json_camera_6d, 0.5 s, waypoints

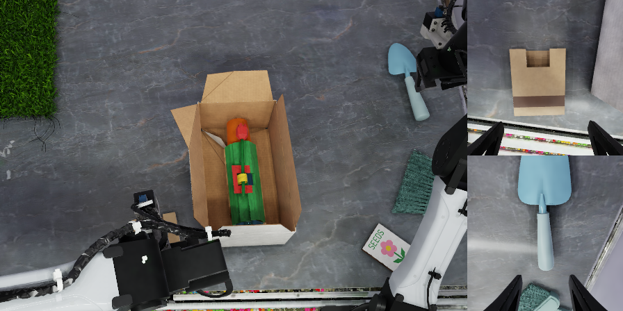R 392 -140 896, -5 36 93, 99 -11 9, 54. L -120 171 750, -8 6 99, 98 -19 9, 92. Camera 850, 5 -36 -93
{"right": {"position": [0.392, -0.140, 0.896], "rotation": [-0.133, -0.926, 0.354, 0.990, -0.107, 0.093], "gripper": 0.054}, "left": {"position": [-0.120, 0.171, 0.750], "rotation": [-0.193, -0.980, 0.046, 0.978, -0.188, 0.089], "gripper": 0.092}}

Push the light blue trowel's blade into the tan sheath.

{"right": {"position": [0.389, -0.123, 0.938], "rotation": [-0.145, -0.925, 0.350, 0.988, -0.118, 0.098], "gripper": 0.054}, "left": {"position": [-0.131, 0.189, 0.796], "rotation": [-0.181, -0.980, 0.089, 0.979, -0.170, 0.113], "gripper": 0.092}}
